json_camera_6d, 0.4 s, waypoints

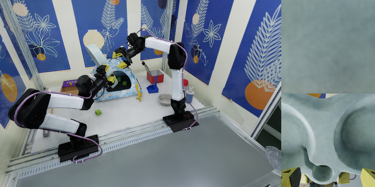R -156 -199 929, -82 55 -16, 30 66 69, 65. L -174 -131 853, 49 -72 49, -29 -66 -69, 62. Camera 670, 0 -84 -55
{"right": {"position": [-0.156, -0.199, 0.929], "rotation": [-0.483, -0.521, 0.703, 0.300, 0.656, 0.692], "gripper": 0.065}, "left": {"position": [-0.174, -0.131, 0.853], "rotation": [-0.826, -0.195, 0.528, -0.285, -0.664, -0.691], "gripper": 0.062}}

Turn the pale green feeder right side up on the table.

{"right": {"position": [-0.156, -0.199, 0.929], "rotation": [-0.483, -0.521, 0.703, 0.300, 0.656, 0.692], "gripper": 0.065}, "left": {"position": [-0.169, -0.124, 0.851], "rotation": [-0.811, -0.211, 0.546, -0.291, -0.663, -0.689], "gripper": 0.021}}
